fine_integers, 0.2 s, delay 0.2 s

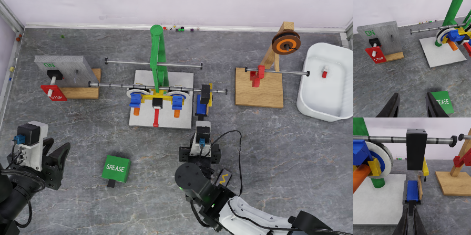R 360 -53 121, 98 -4 -21, -4 -100 2, 4. L 281 273 214, 81 -22 -54, -25 -97 1, 36. Camera 142 2 817, 33 1 -94, 3 -100 0
35994,-5259,12122,24149,-246,19435,432,28077,27274,21389,26287,-3292,14325,3577

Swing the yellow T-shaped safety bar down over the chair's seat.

39737,-8330,15075,24127,-364,19678,312,28075,27278,21373,26295,-3283,14309,3590
